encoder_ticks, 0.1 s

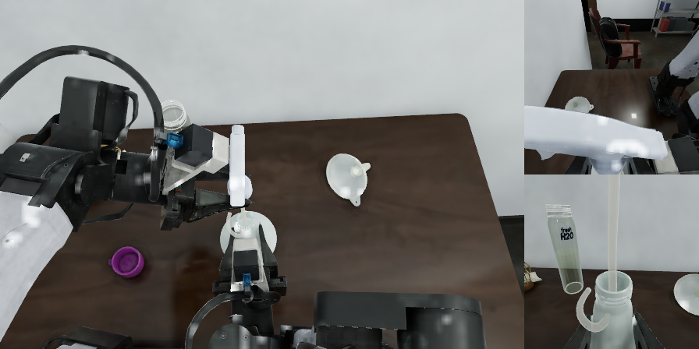R joints 85 108 22 72 81 13, 190 33 114, 100 8 -4, 8 -100 2, 36. L joints -10 66 53 -48 67 59, 205 37 253, 3 -94 -34, -100 -3 -1, 29. Camera 3 1 720, 43 2 -90, 1 -100 -1
3014,3279,2293,2873,2965,2194,36,1933,2798,2653,1504,2812,2721,29

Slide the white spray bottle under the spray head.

3021,3279,2293,2859,2948,2205,25,1930,2801,2556,1598,2804,2710,19
